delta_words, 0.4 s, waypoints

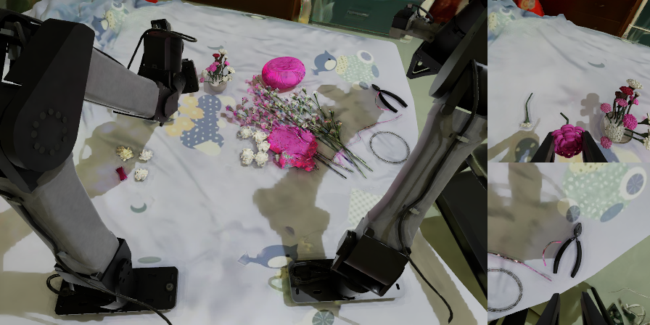R 404 443 527, -12 96 25, 64 -12 76, 23. L -144 467 539, -4 48 88, 99 -12 11, 27. Camera 562, 2 85 52, 100 -2 0

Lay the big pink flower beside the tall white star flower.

R up 1 cw 1 close 1 L left 12 down 60 near 4 tipaway 4 cw 4 tipleft 7 close 3
